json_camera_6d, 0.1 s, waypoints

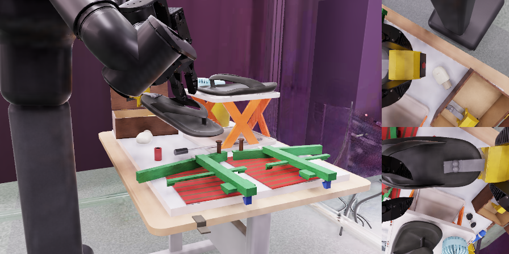R -9 -95 980, 23 76 61, 58 -61 54, 33. L -165 -112 1056, 8 96 28, 60 -27 75, 54. Camera 336, 0 -97 -24
{"right": {"position": [-0.009, -0.095, 0.980], "rotation": [-0.781, -0.228, 0.581, 0.581, -0.606, 0.543], "gripper": 0.033}, "left": {"position": [-0.165, -0.112, 1.056], "rotation": [-0.793, -0.109, 0.599, 0.604, -0.267, 0.751], "gripper": 0.054}}

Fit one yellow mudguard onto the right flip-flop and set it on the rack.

{"right": {"position": [-0.010, -0.117, 0.963], "rotation": [-0.769, -0.226, 0.598, 0.588, -0.615, 0.525], "gripper": 0.034}, "left": {"position": [-0.165, -0.112, 1.055], "rotation": [-0.794, -0.108, 0.599, 0.603, -0.265, 0.752], "gripper": 0.013}}
